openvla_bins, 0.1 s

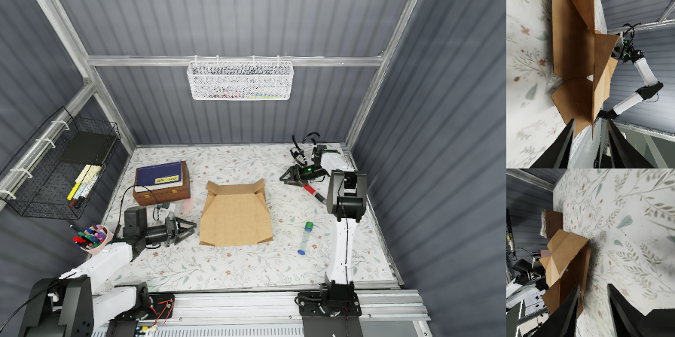R 135 52 993, -83 30 47, 55 35 76, 38. L -219 214 815, 87 -5 49, 35 -62 -70, 41. Camera 877, 0 -64 -77

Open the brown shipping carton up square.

128 128 128 128 128 127 107 129 127 129 129 128 127 111
